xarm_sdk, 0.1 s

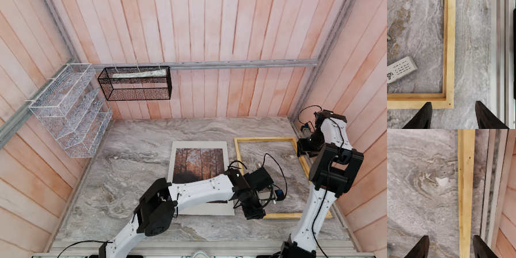R 419 -499 78, 9 1 -100, -4 -100 -1, 50. L 167 -225 77, -4 -46 -89, -100 -4 6, 50. Camera -123 -7 828, 70 3 -72, 1 -100 -3
right.set_servo_cartesian([419.2, -499.4, 78.4, -179.3, -5.1, -2.3])
right.set_gripper_position(471)
left.set_servo_cartesian([166.5, -224.6, 77.3, 175.8, -27.3, -85.6])
left.set_gripper_position(473)

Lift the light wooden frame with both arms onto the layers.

right.set_servo_cartesian([422.0, -528.8, 48.5, -179.7, -3.3, -0.5])
right.set_gripper_position(467)
left.set_servo_cartesian([163.8, -248.9, 49.9, 179.7, -26.5, -90.0])
left.set_gripper_position(468)
